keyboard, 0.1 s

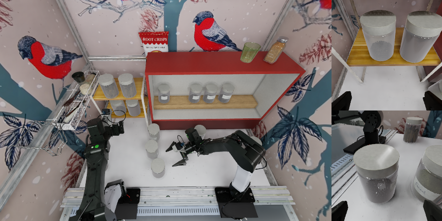R 29 784 301, -89 27 -37, -38 0 92, 91. L -291 625 443, -1 44 90, 100 0 1, 92. Camera 883, 0 76 65, 100 0 0

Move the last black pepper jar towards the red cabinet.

R> a2 f1 s2
